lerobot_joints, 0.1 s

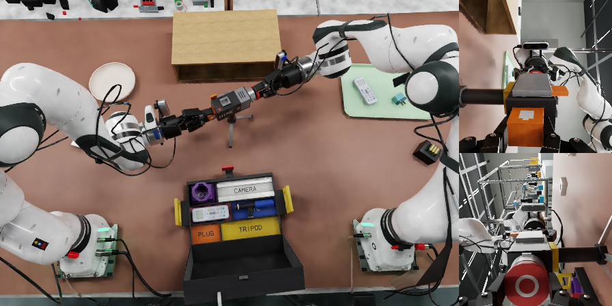R joints 2 46 19 -100 72 94 -52, 467 -84 191, -45 89 -1, 0 -1 -100, 52. L joints -26 19 -8 -148 -139 102 83, 387 80 185, 32 -95 0, 0 0 100, 39. Camera -57 17 1048, 33 0 -94, -2 -100 0
{"right_j1.pos": 1.6, "right_j2.pos": 46.2, "right_j3.pos": 18.7, "right_j4.pos": -99.7, "right_j5.pos": 72.5, "right_j6.pos": 93.6, "right_j7.pos": -52.2, "right_grip.pos": 58, "left_j1.pos": -25.7, "left_j2.pos": 18.9, "left_j3.pos": -7.5, "left_j4.pos": -148.4, "left_j5.pos": -139.0, "left_j6.pos": 101.7, "left_j7.pos": 82.6, "left_grip.pos": 43}

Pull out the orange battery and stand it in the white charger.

{"right_j1.pos": 2.2, "right_j2.pos": 46.5, "right_j3.pos": 19.1, "right_j4.pos": -99.7, "right_j5.pos": 73.4, "right_j6.pos": 94.3, "right_j7.pos": -52.4, "right_grip.pos": 13, "left_j1.pos": -25.7, "left_j2.pos": 18.9, "left_j3.pos": -7.5, "left_j4.pos": -148.4, "left_j5.pos": -139.0, "left_j6.pos": 101.7, "left_j7.pos": 82.6, "left_grip.pos": 0}
